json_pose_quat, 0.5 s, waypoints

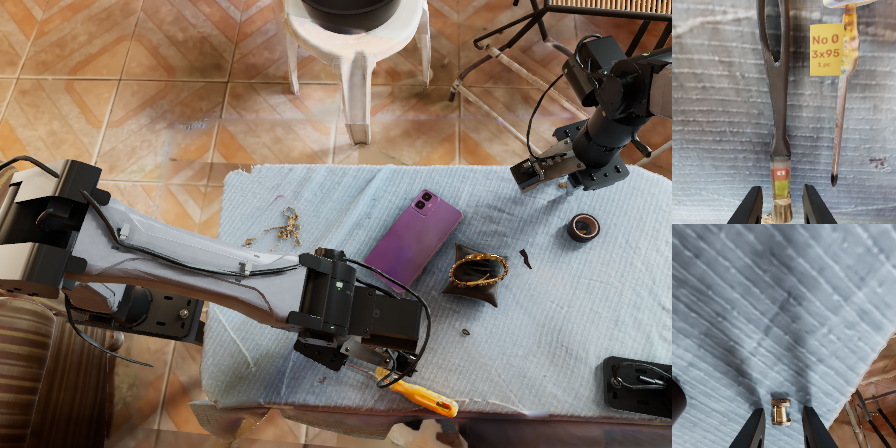R 302 -252 14, -2 0 -100, 90 44 -2, 26. L 5 74 30, 0 2 -100, -96 30 0, 28. Camera -86 5 718, 35 13 -93, 16 -98 -8
{"right": {"position": [0.302, -0.252, 0.014], "rotation": [0.006, -0.530, -0.848, 0.006], "gripper": 0.026}, "left": {"position": [0.005, 0.074, 0.030], "rotation": [0.009, -0.593, 0.805, 0.008], "gripper": 0.028}}

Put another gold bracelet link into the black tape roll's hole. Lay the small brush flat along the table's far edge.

{"right": {"position": [0.300, -0.253, 0.012], "rotation": [0.006, -0.527, -0.850, 0.011], "gripper": 0.027}, "left": {"position": [0.004, 0.068, 0.014], "rotation": [0.003, -0.596, 0.803, -0.001]}}
